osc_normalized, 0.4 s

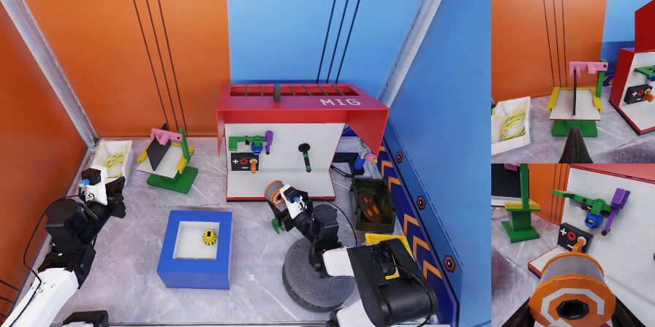R 359 -170 147, 84 52 -14, 54 -81 22, 71. L 338 268 257, 96 -26 -8, -26 -97 -1, 0. Camera -127 -58 873, 65 -1 -76, -1 -100 0

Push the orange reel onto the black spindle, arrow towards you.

[0.021, -0.304, -0.069, 0.188, 0.094, -0.401, 0.37, 0.000, 0.000, 0.000, 0.000, 0.000, 0.000, 1.00]
